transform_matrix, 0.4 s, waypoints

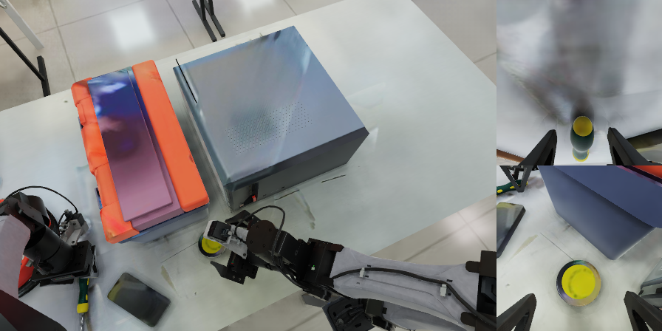R 248 26 72, 54 60 -60, 74 -67 -1, 90. L 318 346 21, -29 7 -95, -20 -98 -1, 53. Camera 135 15 713, 37 -16 -91, -40 -92 0
right matrix: 0.405 0.741 0.536 0.248 0.441 -0.672 0.595 0.026 0.801 -0.005 -0.599 0.072; gripper: 0.090
left matrix: 0.935 -0.204 -0.290 0.318 -0.193 -0.979 0.066 0.346 -0.298 -0.006 -0.955 0.021; gripper: 0.053

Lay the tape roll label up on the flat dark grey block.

right matrix: 0.404 0.739 0.539 0.252 0.436 -0.674 0.597 0.032 0.804 -0.006 -0.594 0.063
left matrix: 0.930 -0.204 -0.305 0.312 -0.197 -0.979 0.055 0.345 -0.310 0.009 -0.951 0.030; gripper: 0.054
